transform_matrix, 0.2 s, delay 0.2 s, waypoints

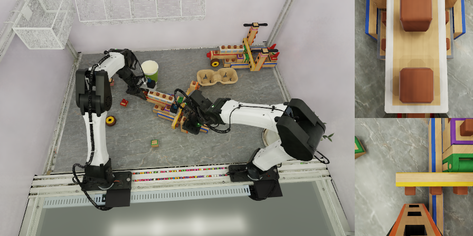R 209 -36 74, 21 43 -88, 91 -42 2, 31. L 393 145 52, -22 -46 -86, -91 42 1, 31. Camera -163 7 844, 47 -1 -88, -6 -100 -2
right matrix: 0.366 0.906 0.214 0.209 0.800 -0.423 0.425 -0.036 0.476 0.016 -0.879 0.074; gripper: 0.031
left matrix: -0.353 -0.909 -0.223 0.393 -0.782 0.417 -0.463 0.145 0.514 0.012 -0.858 0.052; gripper: 0.031

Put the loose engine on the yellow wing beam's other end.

right matrix: 0.357 0.909 0.217 0.211 0.794 -0.417 0.443 -0.032 0.493 0.014 -0.870 0.079; gripper: 0.000
left matrix: -0.351 -0.910 -0.220 0.394 -0.785 0.414 -0.461 0.145 0.511 0.011 -0.860 0.052; gripper: 0.000
